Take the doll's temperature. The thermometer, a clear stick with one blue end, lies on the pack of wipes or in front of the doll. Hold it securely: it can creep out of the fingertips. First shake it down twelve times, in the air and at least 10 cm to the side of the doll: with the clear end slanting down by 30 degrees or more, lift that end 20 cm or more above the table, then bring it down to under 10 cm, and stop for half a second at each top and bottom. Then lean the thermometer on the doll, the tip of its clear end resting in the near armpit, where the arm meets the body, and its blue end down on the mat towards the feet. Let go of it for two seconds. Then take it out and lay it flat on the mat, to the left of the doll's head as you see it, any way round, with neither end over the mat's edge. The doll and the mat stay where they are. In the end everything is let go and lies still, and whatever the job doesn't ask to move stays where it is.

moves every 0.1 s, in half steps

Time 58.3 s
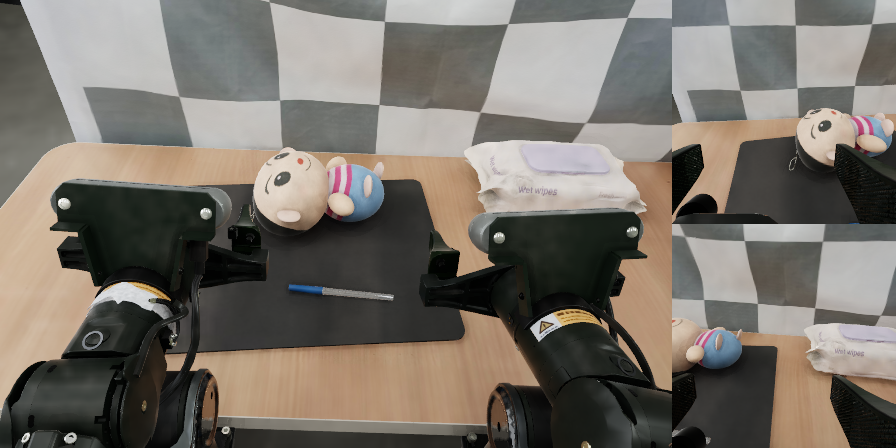C544 R541586334491529595599498510100 L468581337500520598600507499100

R492500500491498513495
R482498499481498525495
R476496499474498535492
R472492499472498538494
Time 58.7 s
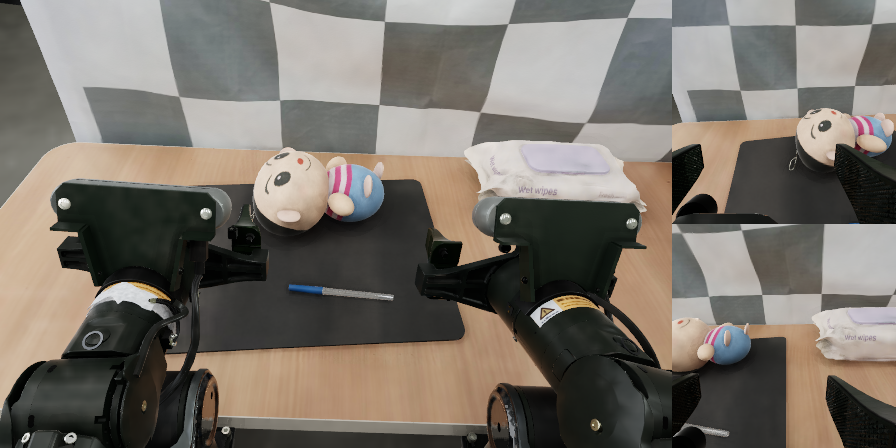C544 R538587333486537592599511510092 L468581337500520598600507499100

R472494501470498538491
R472494503468500538494
R472496503466502538492
R470496504466504536494
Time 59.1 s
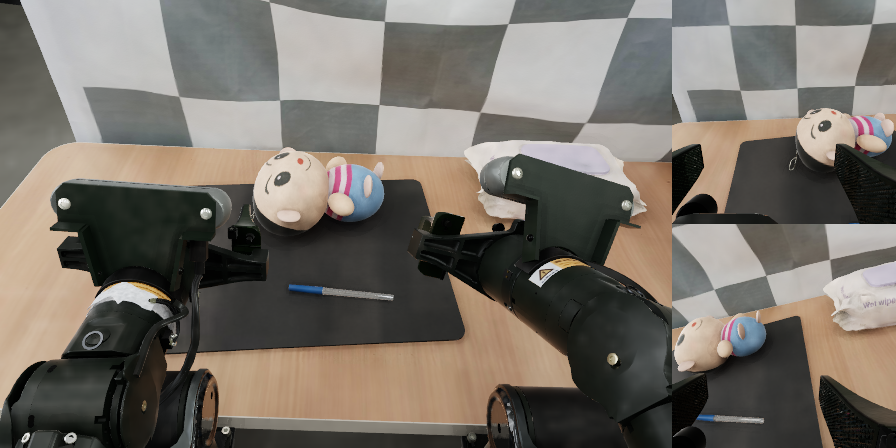C544 R534586334478550584594533505081 L468581337500520598600507499100

R470496504464506534491
R470498504464508532493
R470500506464512530491
R472502507461514526494
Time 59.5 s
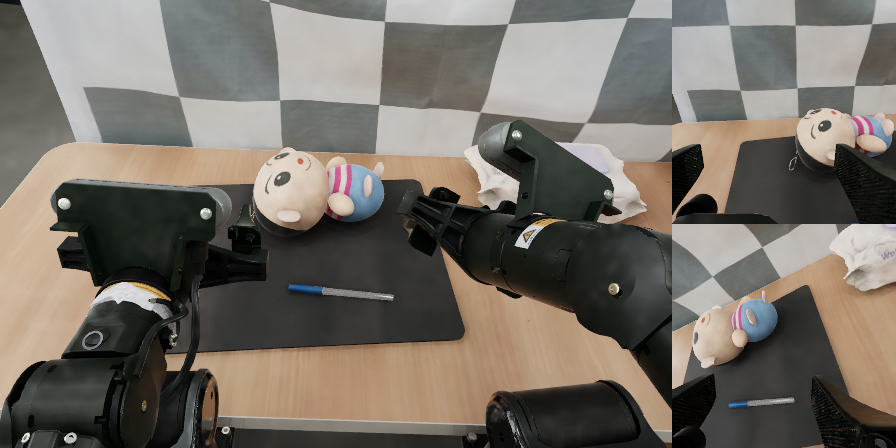C544 R528586334470562573586550493069 L468581337500520598600507499100

R474502509461518522491
R475502511463518520493
R474506509461518518491
R472508509461520516493
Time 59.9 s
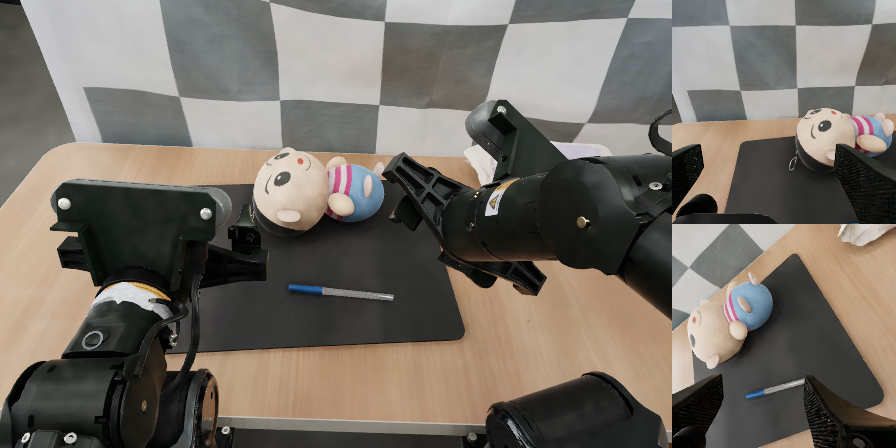C544 R524587335468573561577557472058 L468581337500520598600507499100

R470510510461520514491
R470512510461522512493
R470514510460524510491
R468516510460526506493
